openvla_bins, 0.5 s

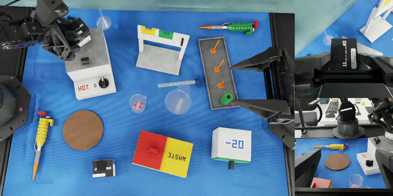R 184 -29 535, -100 -3 -3, 2 -95 32, 67. L -194 -183 727, 53 -23 81, 63 75 -20, 40. Camera 819, 1 -27 -96

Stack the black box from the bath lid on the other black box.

128 128 128 128 128 128 252 143 165 100 127 130 147 0
